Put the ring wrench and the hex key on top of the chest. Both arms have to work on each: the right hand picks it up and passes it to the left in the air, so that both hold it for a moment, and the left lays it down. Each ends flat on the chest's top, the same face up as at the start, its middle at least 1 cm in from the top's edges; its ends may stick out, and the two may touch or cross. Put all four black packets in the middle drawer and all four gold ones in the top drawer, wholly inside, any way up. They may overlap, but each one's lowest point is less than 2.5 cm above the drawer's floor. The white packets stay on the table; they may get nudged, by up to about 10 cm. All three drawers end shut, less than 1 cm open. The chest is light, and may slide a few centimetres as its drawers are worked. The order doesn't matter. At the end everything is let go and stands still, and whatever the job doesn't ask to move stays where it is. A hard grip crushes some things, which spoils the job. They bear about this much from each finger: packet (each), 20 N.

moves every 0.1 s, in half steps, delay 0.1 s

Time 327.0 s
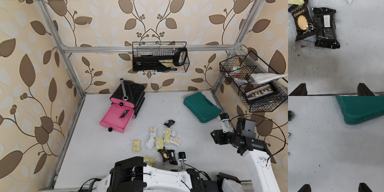C545 R600672351492576565599500512055 L546696308504583556600495501060

L471512511503496512500
L472508506503498512500
L474506502503498512500
L472504503503498514500
L474504502503498514500
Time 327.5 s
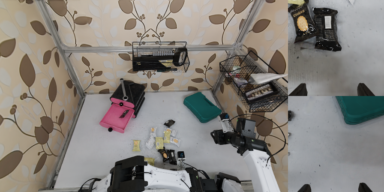C545 R600672351492576565599500512055 L545697310503583556600494502060

L474502502503498512500
L480502504503498510500
L486502503503498508500
L492500503
L496500502
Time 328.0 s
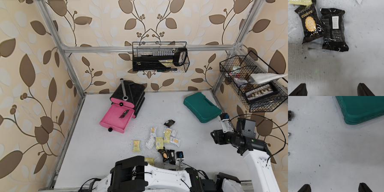C545 R600672351492576565599500512055 L542698310498583556600500503060

L502496502
L506494501
L506494501
L506494499
L506496499
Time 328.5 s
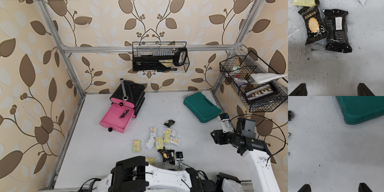C545 R600672351492576565599500512055 L541698310497582557600501504060

L506496499
L506496499
L504496500
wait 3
L508510519500498496500
L516518539499494494500
L516536563501490494500
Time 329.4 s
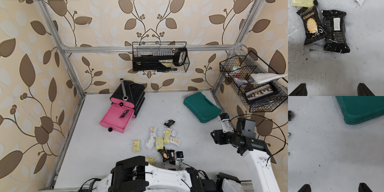C545 R600672351492576565599500512055 L542698311498582557600499504060

L515554579500486496500
L512562561500492498500
L511562537
L508552521500506500500
L502552518500508504500
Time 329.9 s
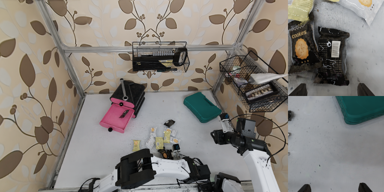C545 R600672351492576565599500512055 L543707324494582557599497514060

L491544535499506506500
L487532551499504506500
L485520554
L488514545500502502500
L490518519498504504500
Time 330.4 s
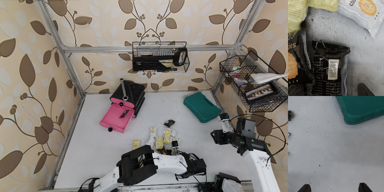C545 R600672351492576565599500512055 L543711331494582557599498514060

L488522505499504506500
L490520499499504506500
L492520497499504506500
L490520497499504506495
L490520497498504504495
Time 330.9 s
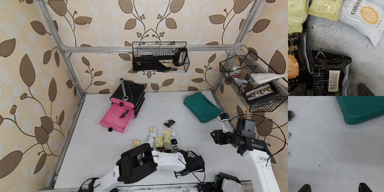C545 R600672351492576565599500512055 L542712333494582557599498514060

L490518497498504504495
L492516497498504504495
L498510496498504504495
L498508498498502502495
L498506498498500502495
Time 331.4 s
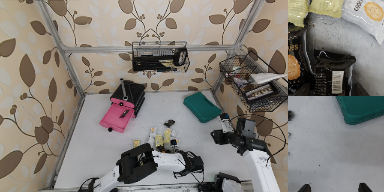C545 R600672351492576565599500512055 L541713333493582557599499513050

L498506498498500500495
L498504498498500500495
L498504498498500500495
L498502498498500502495
L498502496498500502495
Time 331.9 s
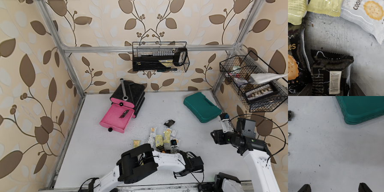C545 R600672351492576565599500512055 L541714333494582557599499512043

L498502496498500502495
L498502498498500502495
L498498498498500502507
L498492498
L498492498
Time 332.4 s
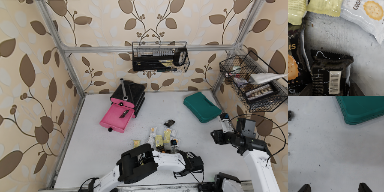C545 R600672351492576565599500512055 L541714333494582557599499512042

L498494498
L498494498
L500494498
L500494498
L500494498
L500494498
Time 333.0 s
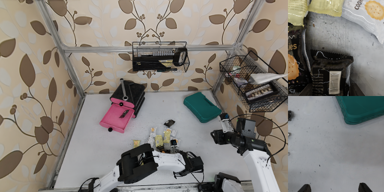C545 R600672351492576565599500512055 L541713333493582557599500512042

L502494498
L504494500
L504494500
L506494501
L506494501
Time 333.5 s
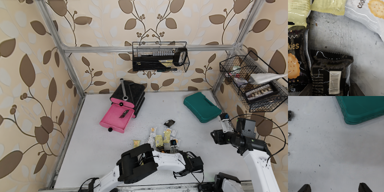C545 R600672351492576565599500512055 L540713332492582556599502512042

L506494501
L506494501
L506494501
L496476498500500502500
L486456495499502508500
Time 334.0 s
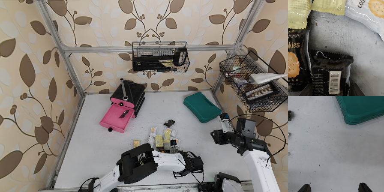C545 R600672351492576565599500512055 L540713332492582556599502512042

L496428496496508502500
L510402499496512496500
L485382515491520491500
L455376530487528491500
L398394547482532498500
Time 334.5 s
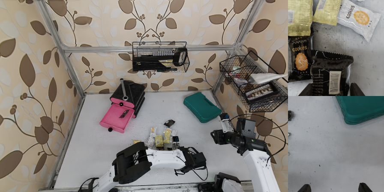C545 R600672351492576565599500512055 L540701332496585553600502505042

L368418556478536504500
L358444551473542508500
L361456545471546509500
L367462544469548509500
L372462546466548507500
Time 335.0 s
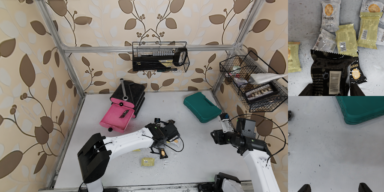C545 R600672351492576565599500512055 L512683346503592540599502489042

L390462572472542505500
L406458597480540498500
L421454626501532490500
L422470638517526488500
L406492621533518489500
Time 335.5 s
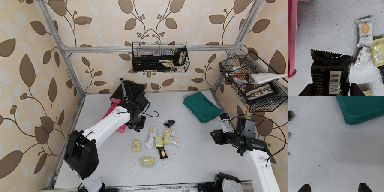C545 R600672351492576565599500512055 L487674366508595529597499476042

L398496616547512486500
L387504601559506487500
L380496593567500486500
L396502594565498488500
L408514599557496491500
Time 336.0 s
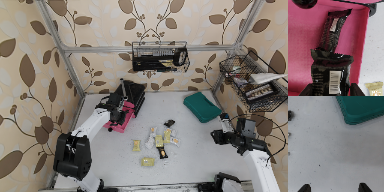C545 R600672351492576565599500512055 L460681381510588546598499479042

L449524605543498492500
L481532606532502495500
L509534600524504496500
L518522593520506496500
L518494585522504496500
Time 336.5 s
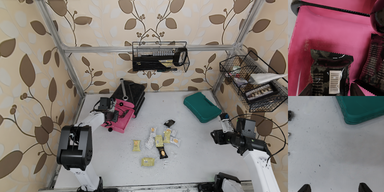C545 R600672351492576565599500512055 L449693394510582557599500483042

L519478573522504496500
L514482549518502496500
L511490531512502497500
L510494521510502497500
L510492521510502497500
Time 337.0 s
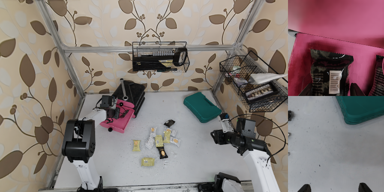C545 R600672351492576565599500512055 L449694402510580559599500483042

L510488521512502497500
L510488521512502497500
L510488521512502497500
L510488521512502497500
L510492517510500497500
L509494511506500497500
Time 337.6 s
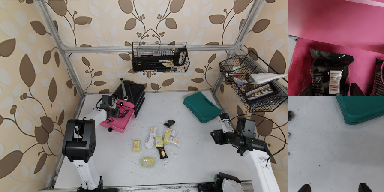C545 R600672351492576565599500512055 L450693403510578562598500483042

L505498506
hold
hold
hold
hold
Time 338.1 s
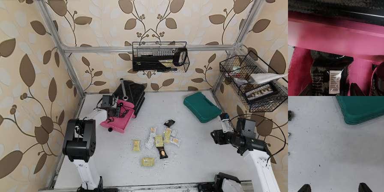C545 R600672351492576565599500512055 L451692405511576563598500482042

L499504494496500500515
L499508490494500501515
L497500468492502501509
L493494446490502501500
L492474414488500501500
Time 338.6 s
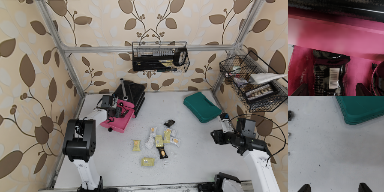C545 R600672351492576565599500512055 L451693404512577562598500482056

L490450388488498503500
L529426399490506503500
L565424416490512505500
L613446438485524507500
L634458454481530510500
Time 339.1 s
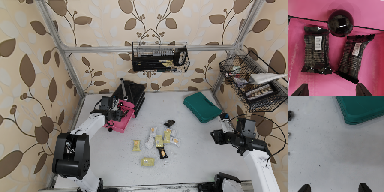C545 R600672351492576565599500512055 L458682389516579559597499476056

L642458467481536510500
L642470473481540512500
L638496474477544516500
L638512472478546518500
L636526474480544520500
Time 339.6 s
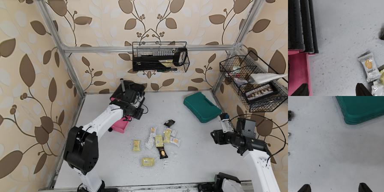C545 R600672351492576565599500512055 L492673387529583547586499449056

L634536474482542520500
L637544478485538517500
L637548484487536515500
L626558497493528511500
L613564510497524508500
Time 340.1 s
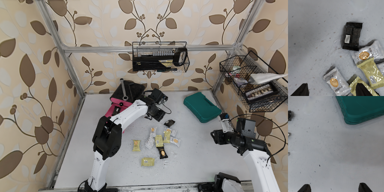C545 R600672351492576565599500512055 L525680386534588532570500429056

L573572511497516508500
L543572514497510508500
L514558505497506508500
L506538503496504504500
L504514502
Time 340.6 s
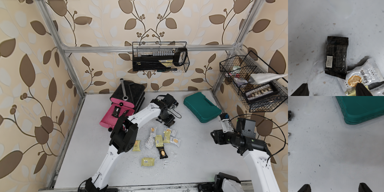C545 R600672351492576565599500512055 L539695388533591527565499424056

L502502500
hold
hold
hold
hold
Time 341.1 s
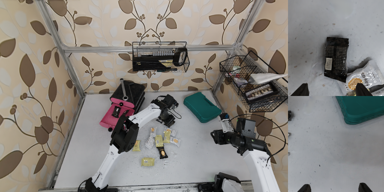C545 R600672351492576565599500512055 L539696388533591527564499423056

L510510505502506502500
L521522512504508500500
L534550521504508500500
L540574524502508500500
L532582519500506500500
L521576510498504502500
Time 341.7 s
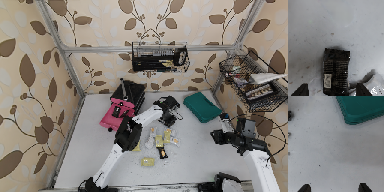C545 R600672351492576565599500512055 L544704392534590527562500421056

L510548505
L511524507
L508512503
L504512502502500500500
L502512498
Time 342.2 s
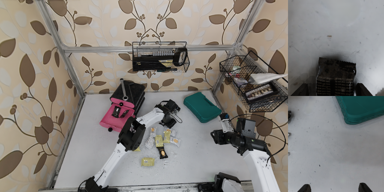C545 R600672351492576565599500512055 L546713393534590526561500421056

L497514494
L497516494498500502495
L497516494498500504495
L495516492496500504495
L495516492496500504495
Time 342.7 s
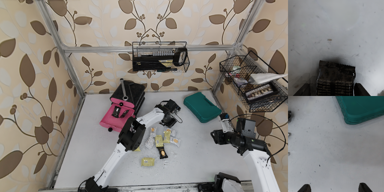C545 R600672351492576565599500512055 L546712393535590527561500421051

L495514494498500504495
L495510494498500502495
L496506496498500502495
L494506497498500502495
L496504498498500502495
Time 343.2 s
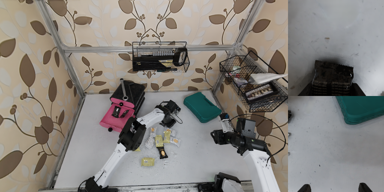C545 R600672351492576565599500512055 L546714393534590526561500420042

L496506498498500502495
L496504498498500502495
L496504498498500502495
L496504498498500502495
L496504498500500502495
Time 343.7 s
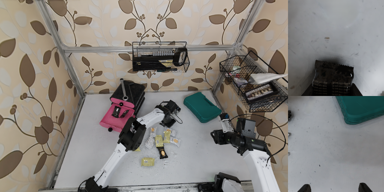C545 R600672351492576565599500512055 L546714393534590526561500420037

L496504498500500502495
L496500498498500500507
L498494498
L498494498
L496494498
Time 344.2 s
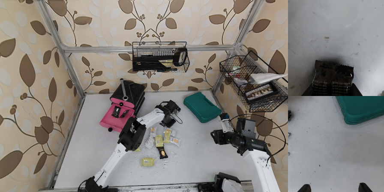C545 R600672351492576565599500512055 L546714393534591526560500420037

L498494500
L498494500
L498494500
L498494500
L498494500
L498494500
L500494500
L500494500
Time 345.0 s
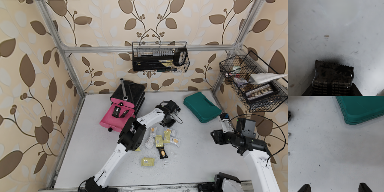C545 R600672351492576565599500512055 L546714392533591525560500420037

L502494500
L502494500
L502496500
L493480493496500504500
L484464483493500507500
L489430491496500504500
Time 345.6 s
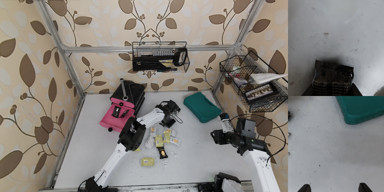C545 R600672351492576565599500512055 L545713391532592523560499420037

L499400506506500495500
L471370511509494493500
L434358506509490493500
L391348498508486495500
L368344504507482493500
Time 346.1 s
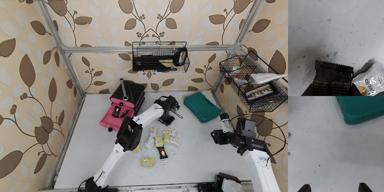C545 R600672351492576565599500512055 L538700388528594520562498422037

L358356505507478493500
L359376499508478495500
L361394494506474497500
L361398496508470497500
L360404505514464495500
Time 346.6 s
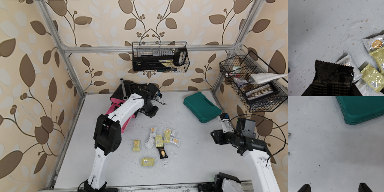C545 R600672351492576565599500512055 L509676388525593526574499433037

L354412511517458492500
L348444512520458494500
L345470514520458494500
L354516511518460496500
L367544514518464496500
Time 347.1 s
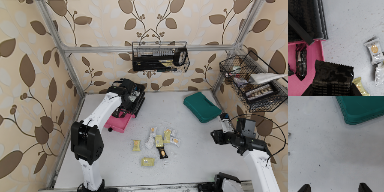C545 R600672351492576565599500512055 L478668387519592534589499453037

L413564512518476498500
L451566514518486498500
L481556516520494498500
L493548515518496498500
L498526518520498498500
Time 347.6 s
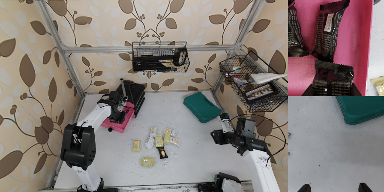C545 R600672351492576565599500512055 L462687382513594531594498466037

L500508522520498498500
L500496522518498498500
L500492518516498499500
L499488516514498499500
L499486514512498499500
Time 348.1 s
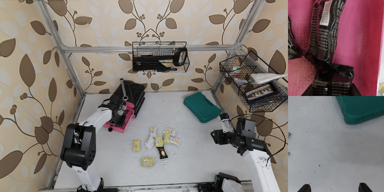C545 R600672351492576565599500512055 L462693381513594533594498466037

L499482516514500499500
L499482516514498499500
L499482516514498499500
L499482516512498499500
L499482514512500499500
